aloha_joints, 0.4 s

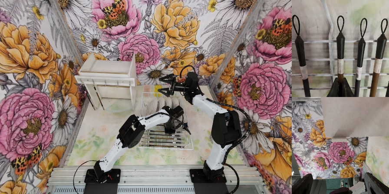R joints 14 107 85 22 -67 91, 434 -32 331, 14 99 -1, -2 -1 -100, 87. L joints -56 135 114 -61 8 37, 262 -115 42, -2 -20 -98, -100 5 1, 7. Camera -128 59 873, 65 0 -76, 0 -100 0
[-0.971, 2.349, 1.997, -1.057, 0.136, 0.640, 0.07, 0.251, 1.876, 1.487, 0.382, -1.177, 1.583, 0.94]

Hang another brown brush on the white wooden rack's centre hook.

[-0.971, 2.177, 1.938, -1.020, 0.131, 0.633, 0.00, 0.251, 1.876, 1.487, 0.382, -1.177, 1.583, 0.93]
